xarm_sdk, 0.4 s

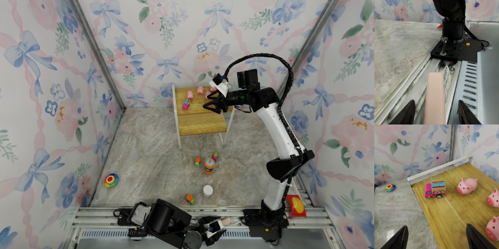R 394 -17 400, 29 86 -43, 94 -35 -6, 69. L -34 -81 29, 33 -91 -23, -94 -34 -2, 50. Camera -126 75 878, 63 0 -78, 0 -100 0
right.set_servo_cartesian([393.6, -17.5, 400.4, -171.8, -64.5, 62.2])
right.set_gripper_position(635)
left.set_servo_cartesian([-34.3, -80.5, 28.9, -176.0, -76.6, -74.0])
left.set_gripper_position(462)

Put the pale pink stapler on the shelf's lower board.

right.set_servo_cartesian([389.7, -45.1, 415.5, -178.9, -67.7, 70.4])
right.set_gripper_position(641)
left.set_servo_cartesian([-32.4, -84.9, 25.6, -177.9, -76.9, -72.5])
left.set_gripper_position(455)
